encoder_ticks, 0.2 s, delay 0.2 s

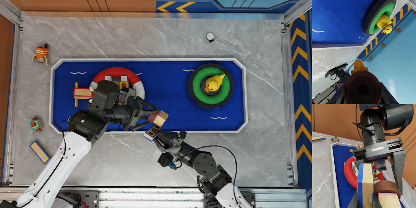R joints 40 79 28 41 -20 -27, 270 -9 186, 50 85 -15, 82 -41 40, 15. L joints -26 103 74 -24 52 -84, 332 0 169, 0 -88 -48, 64 -37 67, 51. Camera 301 -10 860, 10 -1 -100, 1 -100 1
2499,2942,2361,2513,1825,1740,15,1753,3215,2887,1778,2644,1089,51

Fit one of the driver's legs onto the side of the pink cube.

2480,2937,2377,2503,1803,1734,0,1753,3215,2887,1779,2644,1089,10
